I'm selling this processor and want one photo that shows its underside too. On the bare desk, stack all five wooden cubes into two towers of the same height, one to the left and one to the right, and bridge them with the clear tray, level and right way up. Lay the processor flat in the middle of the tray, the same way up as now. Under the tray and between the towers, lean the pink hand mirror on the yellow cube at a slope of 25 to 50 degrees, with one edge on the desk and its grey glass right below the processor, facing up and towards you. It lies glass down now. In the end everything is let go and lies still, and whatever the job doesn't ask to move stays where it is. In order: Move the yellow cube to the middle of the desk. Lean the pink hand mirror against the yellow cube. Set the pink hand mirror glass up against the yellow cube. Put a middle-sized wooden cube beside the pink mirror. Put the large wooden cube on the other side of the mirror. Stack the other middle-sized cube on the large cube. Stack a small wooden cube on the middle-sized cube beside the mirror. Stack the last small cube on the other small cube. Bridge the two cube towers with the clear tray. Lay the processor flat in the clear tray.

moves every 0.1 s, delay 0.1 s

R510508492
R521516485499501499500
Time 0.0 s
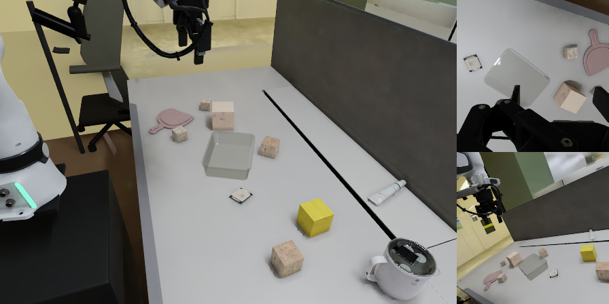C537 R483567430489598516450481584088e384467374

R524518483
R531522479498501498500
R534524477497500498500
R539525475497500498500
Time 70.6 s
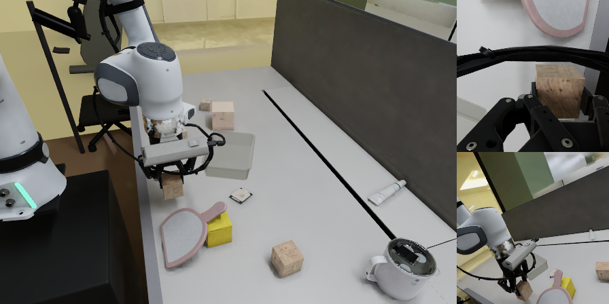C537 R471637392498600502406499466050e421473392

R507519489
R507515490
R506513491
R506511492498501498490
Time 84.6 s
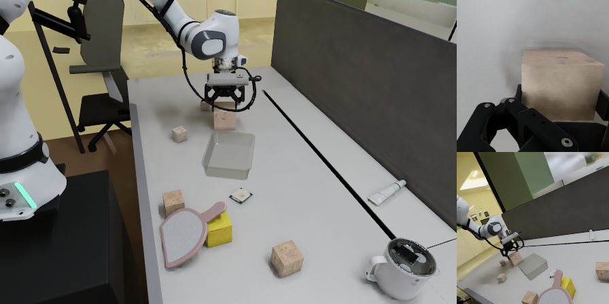C537 R502642497499600500400499495081e430505437

R500500500500500500460
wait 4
R500483497
R500465495500501500490
R500465495
R499468495
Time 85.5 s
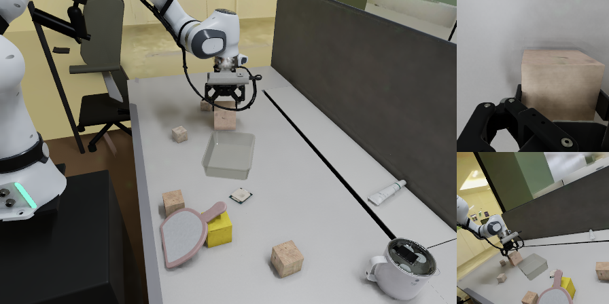C537 R502640497499600500400499495081e429505437

R497477495
R495486493
R495490492
R495491492
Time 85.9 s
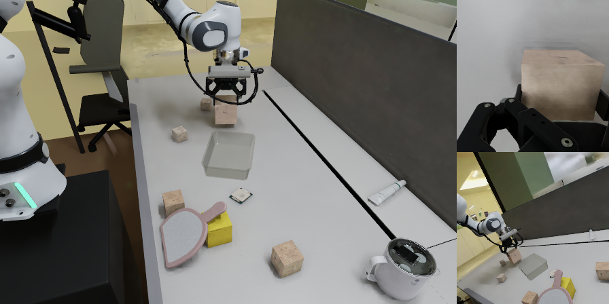C537 R503636498499600501400499496081e428502435

R496490493
R497491495
R498493497
R499497498
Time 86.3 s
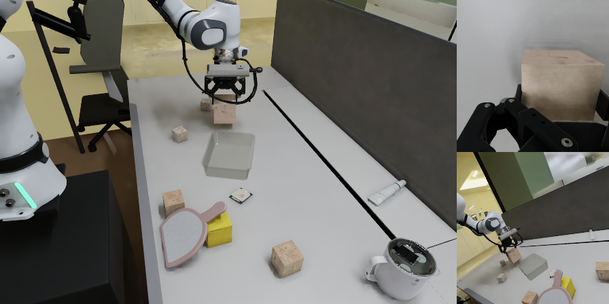C537 R502634496499600501400499496081e427500434

hold
R501502500
R502503501
R502502502
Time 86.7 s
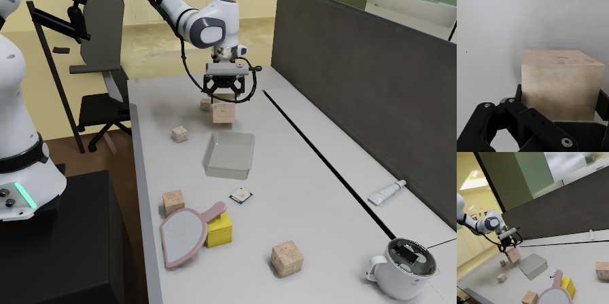C537 R501633495499600501400499496081e427499434

R502502502
R502502502
R502502502
R502502502
R502502502
R502502502
R502502502
R502502502
R502501502
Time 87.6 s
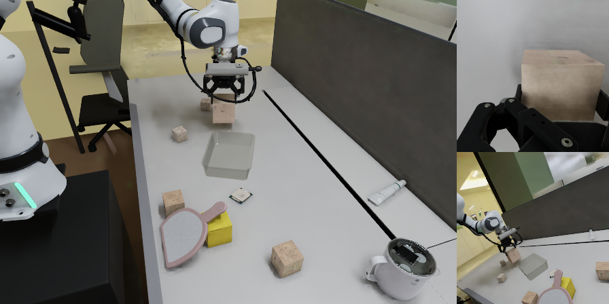C537 R501633495499600500400499496081e427499434

R502501502
R502500502
R500482485500504499490
R499463469500507500490
